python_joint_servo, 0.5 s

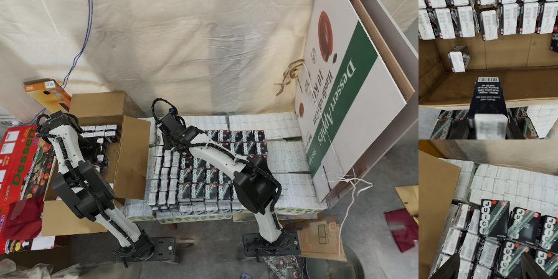R joints 46 116 99 -38 15 28, 392 115 150, 56 21 -80, 25 -96 -8, 64. L joints 33 110 97 -76 4 -56, 314 419 137, 5 -5 -100, 100 -2 5, 32. Camera -81 3 967, 49 -2 -87, -4 -100 0
right.servo_j([0.804, 2.031, 1.721, -0.667, 0.255, 0.497])
right.gripper.move(0.064)
left.servo_j([0.574, 1.923, 1.697, -1.333, 0.071, -0.969])
left.gripper.move(0.032)

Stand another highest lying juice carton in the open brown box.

right.servo_j([0.837, 2.240, 1.961, -0.833, 0.402, 0.650])
right.gripper.move(0.063)
left.servo_j([0.578, 1.998, 1.462, -1.053, 0.006, -1.013])
left.gripper.move(0.026)
